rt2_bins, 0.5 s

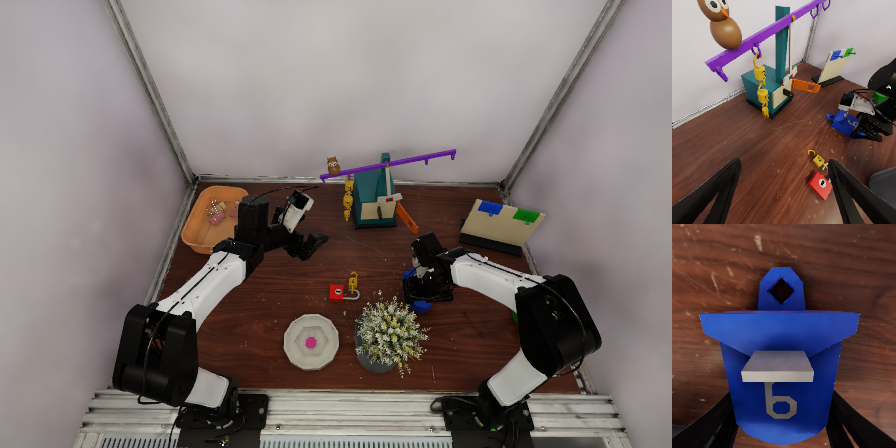R 282 -189 23, 15 1 -99, 10 -100 0, 70. L 378 114 207, 57 -70 -43, -76 -65 6, 90. Camera -147 63 894, 62 -1 -79, 0 -100 2

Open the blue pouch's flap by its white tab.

0 128 128 146 128 128 127 92 128 128 128 128 128 128 9
